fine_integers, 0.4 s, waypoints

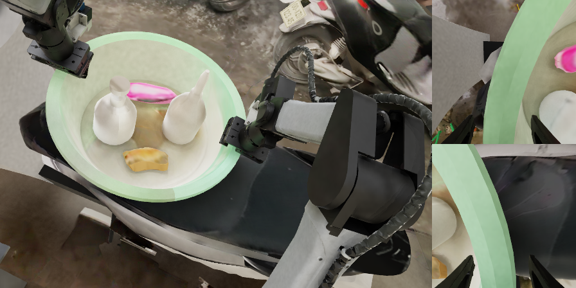R 423 -172 916, 24 4 -97, 0 -100 -4, 64. L 423 241 905, 26 -11 -96, 1 -99 12, 63. Camera -2 1 1570, 52 -16 -84, 29 -89 35
42326,-17201,91577,-30746,33,-3742,6365,42262,24119,90540,29954,377,3985,6301

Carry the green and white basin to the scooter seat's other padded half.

40421,-17455,98130,-30553,45,-3510,6356,40265,24913,96984,30025,526,3763,6440
